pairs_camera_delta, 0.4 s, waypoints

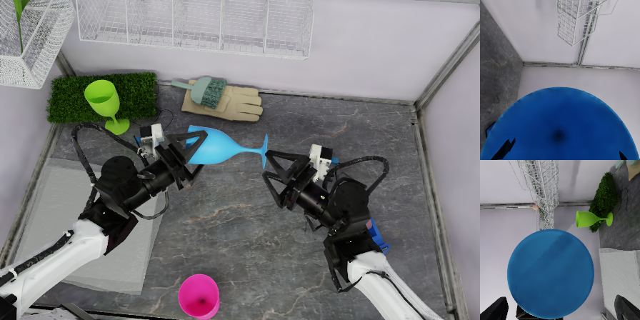R 63 15 727, -76 -57 31, -1 49 87, 90. L -81 -26 731, 77 -54 33, 3 -49 -87, 79. Camera 913, 2 -47 -88

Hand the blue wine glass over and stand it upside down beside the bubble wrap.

R: position x=-7 y=-21 z=+5 rotation rx=-1.0 ry=-1.0 rz=+0.4 grip=+1 | L: position x=-1 y=+0 z=+2 rotation rx=-0.2 ry=-0.3 rz=+0.2 grip=-12
